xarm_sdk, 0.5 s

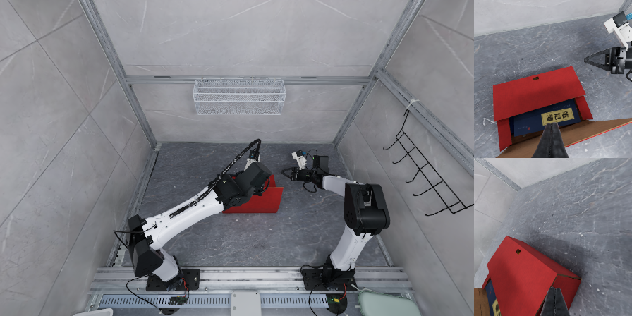R 446 -175 105, 45 79 -42, 44 -61 -66, 0. L 296 -4 275, 72 -26 -65, -29 -95 7, 0. Camera -114 64 889, 64 -1 -77, 0 -100 1
right.set_servo_cartesian([445.9, -174.7, 104.6, -122.4, -38.4, -8.4])
right.set_gripper_position(0)
left.set_servo_cartesian([295.7, -3.5, 274.8, 174.1, -49.6, -12.5])
left.set_gripper_position(0)

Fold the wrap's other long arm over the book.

right.set_servo_cartesian([446.0, -174.7, 104.7, -122.5, -38.4, -8.4])
left.set_servo_cartesian([304.7, -11.8, 236.0, 172.6, -49.7, -13.3])
